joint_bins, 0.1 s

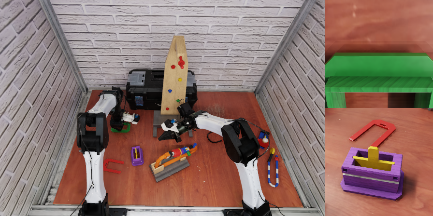R joints 30 129 91 -31 -68 -69, 330 64 93, -34 88 -34, 93 37 3, 0. L joints -1 132 108 -67 0 88, 446 296 27, 0 0 -100, -100 0 0, 48. Camera -116 65 887, 63 -1 -78, 1 -100 1

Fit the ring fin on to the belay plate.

128 128 128 128 128 128 0 127 124 128 124 128 116 116
